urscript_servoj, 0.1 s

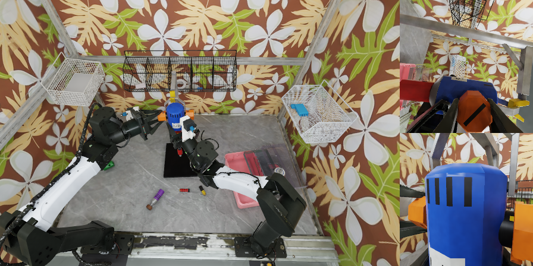R joints 49 91 56 53 14 -3, 357 33 352, 80 53 29, 56 -83 -4, 62. L joints -20 71 68 0 32 -98, 350 86 390, 62 -78 -7, 17 6 98, 36. Camera -127 -66 871, 64 1 -77, 2 -100 0
servoj([0.8469, 1.5829, 0.9782, 0.9255, 0.2479, -0.0493]) # right
rq_move(88) # right
servoj([-0.3419, 1.2412, 1.1785, -0.0050, 0.5527, -1.7025]) # left
rq_move(159) # left

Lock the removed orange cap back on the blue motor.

servoj([0.8733, 1.5937, 0.9805, 0.8835, 0.1669, -0.0802]) # right
rq_move(119) # right
servoj([-0.3807, 1.2131, 1.0260, 0.3149, 0.5538, -1.5633]) # left
rq_move(192) # left
